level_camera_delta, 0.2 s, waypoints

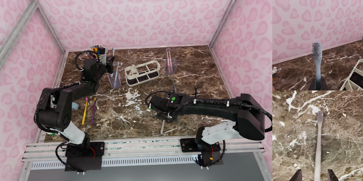R 142 779 330, 4 95 30, 97 3 -22, 35. L -151 630 620, 45 11 89, 89 -7 -45, 7. Camera 847, -2 85 53, 100 2 0

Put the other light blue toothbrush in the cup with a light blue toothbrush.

R502510491493504500501 L504499499516504500493
